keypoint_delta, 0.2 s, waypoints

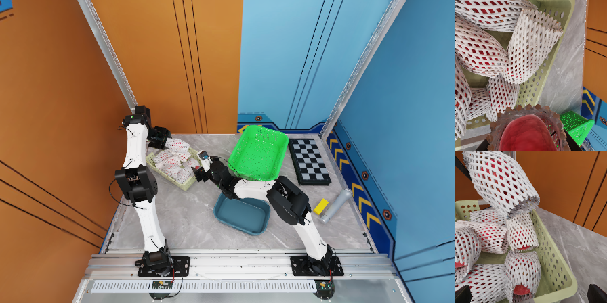R -132 737 553, -61 23 76, 76 -8 64, 95. L -296 681 633, 30 87 39, 25 -47 85, 51. Camera 879, 0 76 65, 100 0 0

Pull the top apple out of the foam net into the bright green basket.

R500500500504500502497500497 L499493499490514472510478542
